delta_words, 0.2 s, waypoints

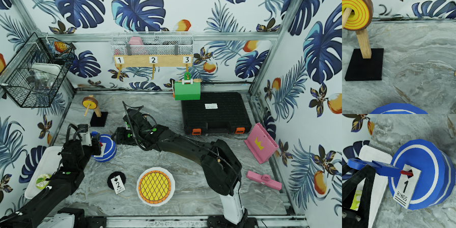R -227 711 439, -76 59 29, 65 69 31, 47. L -344 736 464, 2 34 94, 100 0 -2, 31. Camera 898, 0 78 63, 100 0 0

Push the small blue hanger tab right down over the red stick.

R tipaway 0 open 1 L left 2 down 11 away 1 tipnear 2 close 6
